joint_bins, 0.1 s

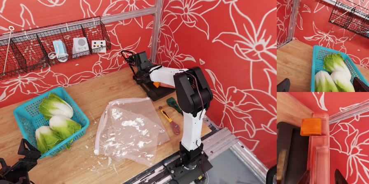R joints 2 107 77 -8 33 -38, 506 -376 172, 68 -52 -51, 6 -66 75, 38. L joints -15 37 10 25 -24 -21, 284 293 214, 99 15 -3, 15 -92 36, 94. Camera -88 2 742, 59 -32 -75, -47 -88 1

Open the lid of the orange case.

128 128 128 128 128 128 105 128 128 128 128 128 128 255
